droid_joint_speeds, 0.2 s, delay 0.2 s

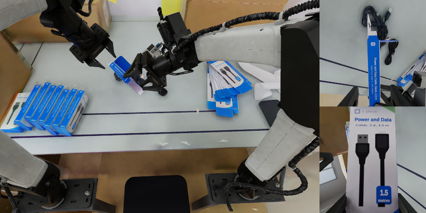R joints 31 100 66 -20 -46 48, 294 50 139, -2 82 -56, -4 -57 -82, 62. L joints -14 96 87 -64 17 -55, 343 128 182, 20 -35 -92, 58 -71 40, 43. Camera -75 -8 554, 55 -4 -83, -4 -100 2

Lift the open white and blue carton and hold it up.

[0.00, -0.01, -0.02, 0.04, 0.00, 0.02, 0.37, 0.00, 0.00, 0.00, 0.00, 0.00, 0.00, 0.55]
